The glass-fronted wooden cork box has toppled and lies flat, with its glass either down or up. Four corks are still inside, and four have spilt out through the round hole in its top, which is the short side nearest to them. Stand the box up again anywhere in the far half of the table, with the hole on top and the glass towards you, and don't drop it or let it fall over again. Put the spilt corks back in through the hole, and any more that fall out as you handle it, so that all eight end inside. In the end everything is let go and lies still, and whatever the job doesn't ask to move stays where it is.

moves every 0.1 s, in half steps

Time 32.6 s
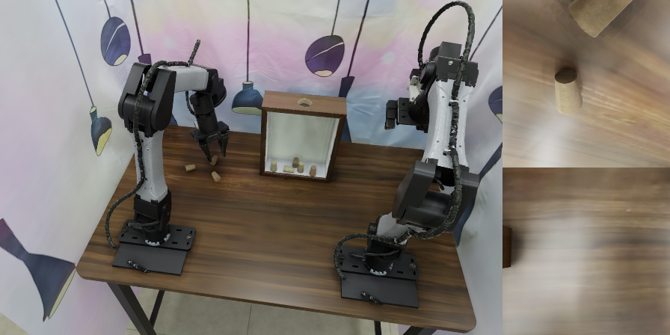C547 R595651424505589544599501488091 L473697441521593470588496547043

L492496475486496502500
L492496475486496502500
L493496477488498502500
L494498485490498503500
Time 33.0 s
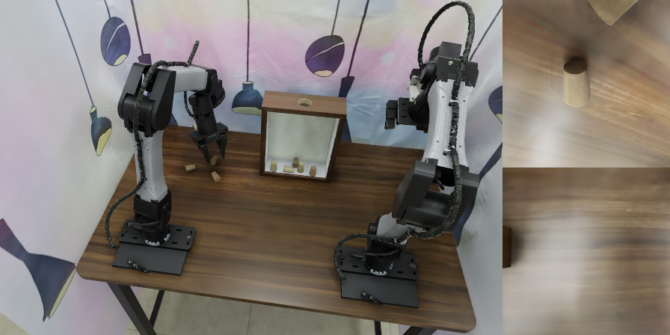C547 R595651424505589544599501488091 L473696439521592466587498549043

L497498490
L497500496
hold
hold
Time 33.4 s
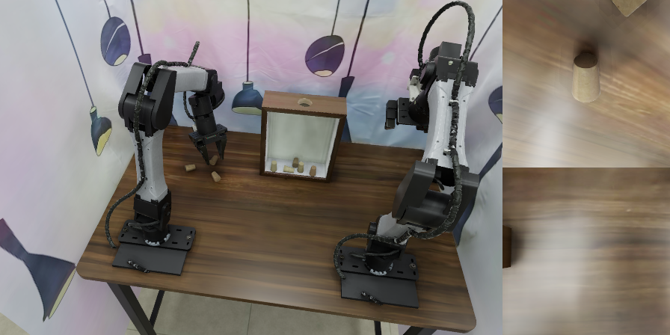C547 R595651424505589544599501488091 L472697438520591464587501549043

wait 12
L500518502
L498538500502502500500
L498566498502504500500
L495588495500506500500
L498588498
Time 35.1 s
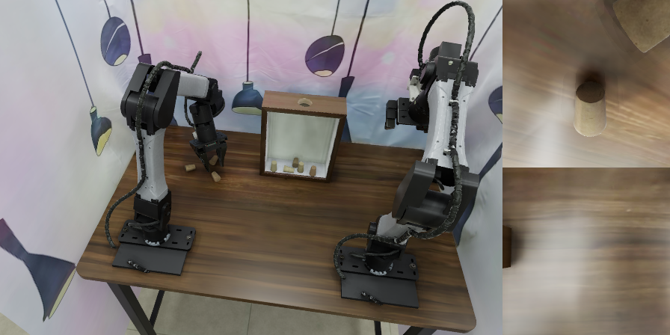C547 R595651424505589544599501488091 L472705437519591462587502549043

L501580504504504497500
L501562508508504497500
L501548508506504497500
L501532504506504497500
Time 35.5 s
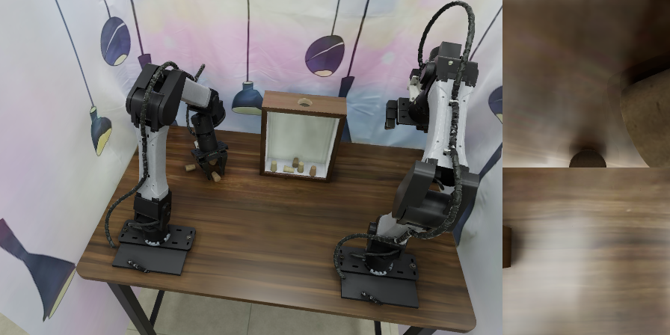C547 R595651424505589544599501488091 L472713437520591464587501549043

L500520502
L497514496
L497510494
L497510492
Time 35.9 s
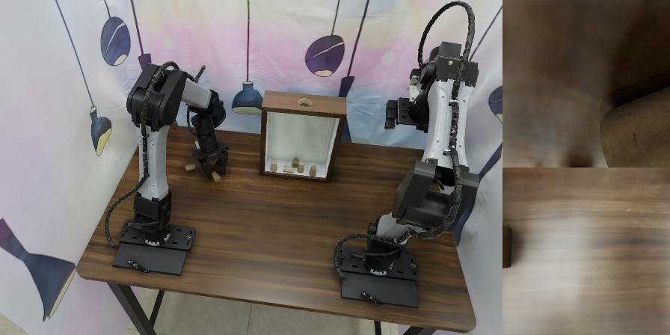C547 R595651424505589544599501488091 L472715438521591465587499549043

L495510491
L497508492498504500460
L497506492498502500460
L497506496498502500479
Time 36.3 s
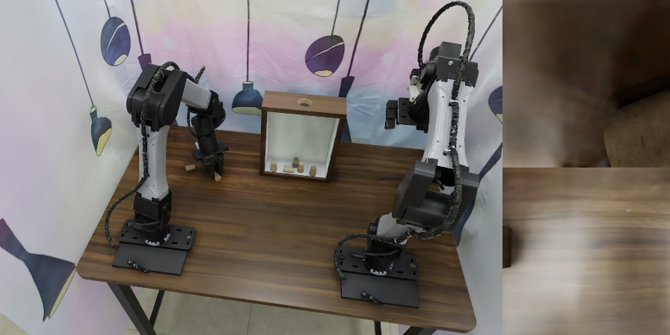C547 R595651424505589544599501488091 L472715438521591465588499548019

L495506497498502502482
L495506497498502502482
L495506497498500502482
L495506497
L497506496
L497506496
L497506496
L495506497
L495506497
L495506497
L497506496
L497480496502502500490
L497452496504506499490
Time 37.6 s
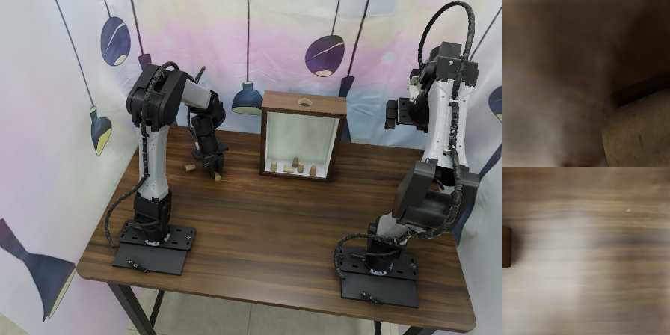C547 R595651424505589544599501488091 L472715438521591464588499547019

L499408494527524492490
L503366493550542482490
L511328492569558474490
L515320480575568473490
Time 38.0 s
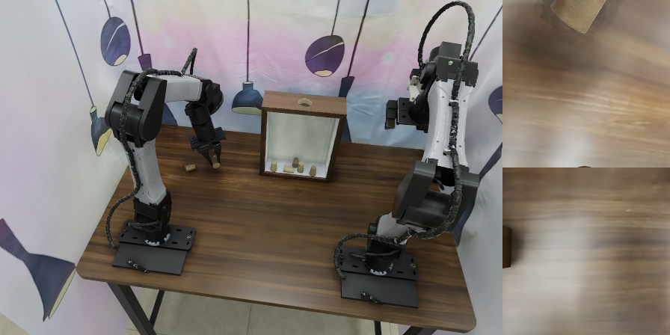C547 R595651424505589544599501488091 L473696437524596485594481527019

L520324469573572477490
L524324470575572477490
L540314482581574474490
L551310490587572471490
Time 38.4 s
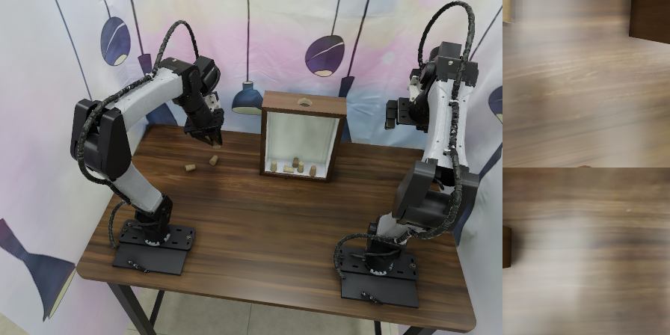C547 R595651424505589544599501488091 L477670432535593511593467481019

L568312498590572468490
L581316502594572464490
L597324512597572461490
L608326520603572456490
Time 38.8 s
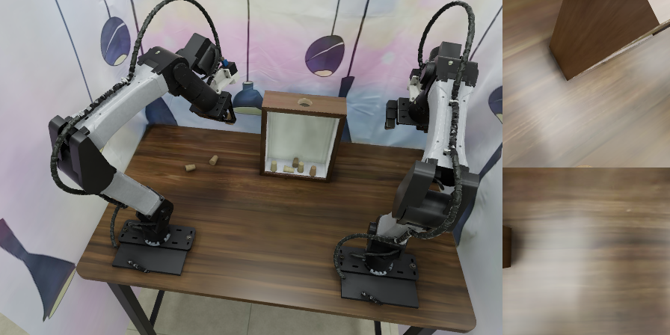C547 R595651424505589544599501488091 L488649431554579528573472437019

L630342531599566457490
L647350537597562457490
L652386542576548464490
L647418549556534471490
